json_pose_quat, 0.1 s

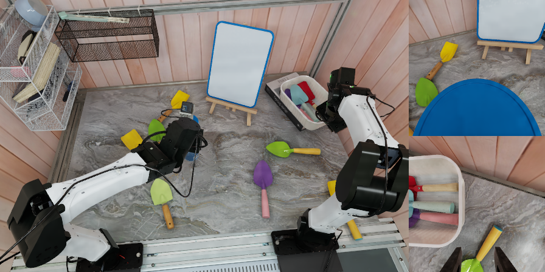R 342 -460 173, 29 -39 -88, -92 -37 -14, 31. L 327 29 216, 82 -23 -53, -29 -96 -4, 58. Camera -116 1 846, 55 -2 -84, -8 -100 -2
{"right": {"position": [0.342, -0.460, 0.173], "rotation": [0.078, 0.792, -0.557, 0.237], "gripper": 0.031}, "left": {"position": [0.327, 0.029, 0.216], "rotation": [0.054, 0.863, -0.136, 0.484], "gripper": 0.058}}

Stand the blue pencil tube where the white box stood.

{"right": {"position": [0.342, -0.460, 0.172], "rotation": [0.078, 0.793, -0.556, 0.237], "gripper": 0.032}, "left": {"position": [0.332, 0.005, 0.197], "rotation": [0.085, 0.850, -0.153, 0.497], "gripper": 0.018}}
